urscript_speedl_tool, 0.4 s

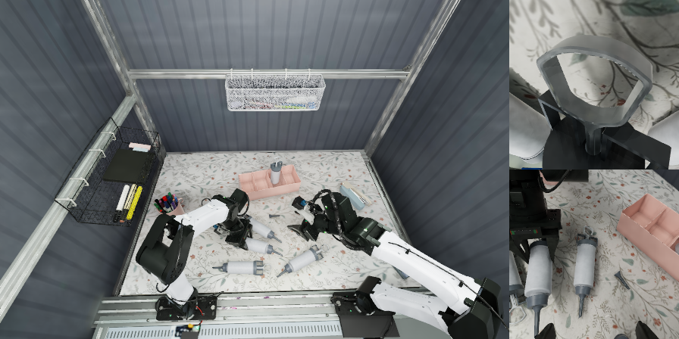R 137 693 357, -67 60 43, 48 -9 87, 62. L -31 842 334, 39 90 -19, 35 4 94, 43. Camera 900, 0 77 64, 100 0 0

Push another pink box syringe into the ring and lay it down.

speedl(in_tool([-0.018, 0.012, 0.010, 0.09, -0.16, -0.15]), a=5) # right
rq_move(86) # right
speedl(in_tool([0.006, 0.001, 0.035, 0.00, 0.08, -0.01]), a=5) # left
rq_move(180) # left
